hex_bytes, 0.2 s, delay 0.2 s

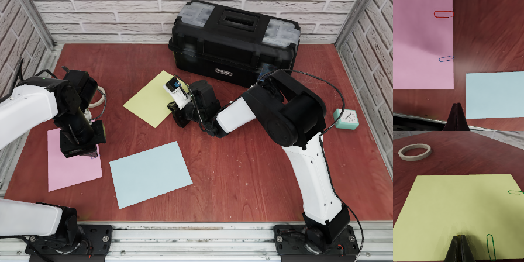R -82 693 533, -69 47 55, 62 0 78, 7. L -273 624 324, 1 100 -1, 95 -1 31, 0. Camera 707, 0 85 53, 100 0 0

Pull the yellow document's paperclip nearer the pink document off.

89B8047A7800800800FFF800800800800800800FFF
